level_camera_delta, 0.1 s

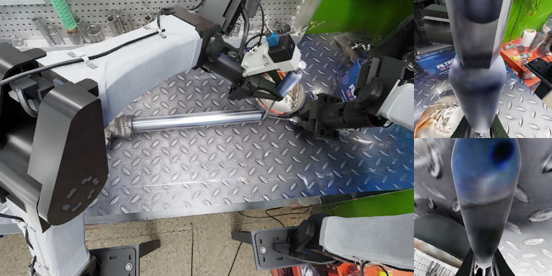R 272 515 262, -30 89 34, -12 32 -94, 21. L 160 373 253, 89 37 -27, -33 11 -94, 21. Camera 552, 4 93 38, 100 -5 0

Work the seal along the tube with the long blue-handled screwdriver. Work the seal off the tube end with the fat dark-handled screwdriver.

R500500500500500500479 L504499501502501499479
